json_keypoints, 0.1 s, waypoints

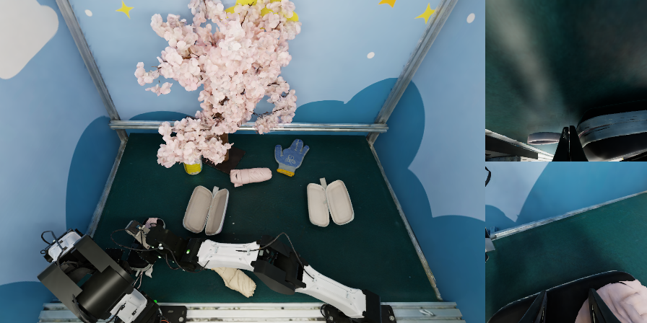R 222 377 53, 39 81 -43, 91 -42 1, 43. L 128 395 26, 9 -38 -92, 98 -12 15, 0. Camera -122 67 891, 63 -3 -78, -1 -100 3
{"right": {"points": [175.6, 279.1, 105.0, 193.3, 390.2, 52.6, 250.4, 363.6, 53.5]}, "left": {"points": [116.5, 440.0, 136.8, 137.5, 393.4, 27.8, 117.9, 395.9, 24.8]}}

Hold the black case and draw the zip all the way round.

{"right": {"points": [172.8, 270.9, 83.9, 188.5, 379.1, 24.9, 246.8, 352.1, 25.8]}, "left": {"points": [114.7, 430.3, 135.2, 136.3, 380.3, 27.8, 116.8, 383.0, 24.5]}}
